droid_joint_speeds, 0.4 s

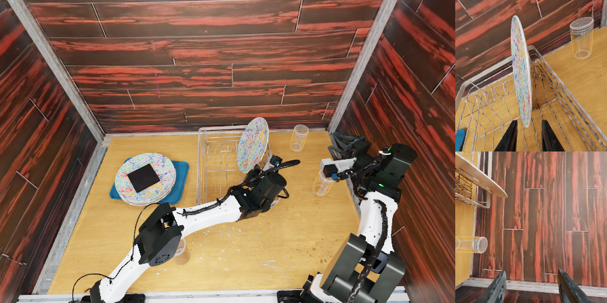R joints -36 79 59 9 -66 -100, 382 -396 335, 86 50 -8, 7 5 100, 56. L joints -63 138 116 -9 -52 0, 403 -180 176, 94 -10 -32, -23 -88 -41, 25. Camera -110 -69 898, 64 0 -77, -2 -100 -2

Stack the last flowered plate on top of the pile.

[0.00, 0.00, 0.00, 0.00, 0.00, 0.00, 0.39, 0.10, 0.16, 0.14, 0.08, 0.08, 0.11, 0.74]
